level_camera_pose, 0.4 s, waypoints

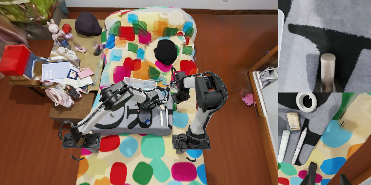R 254 1000 456, 0 100 -1, 91 1 40, 38. L 25 1116 445, 1 99 10, 19 10 -98, 14. Camera 1132, 0 88 47, 100 1 0
R564750364500600499591501540038 L506779361501599510519510402014

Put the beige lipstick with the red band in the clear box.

R564750364500600499591501540039 L506760363502599511519510402000
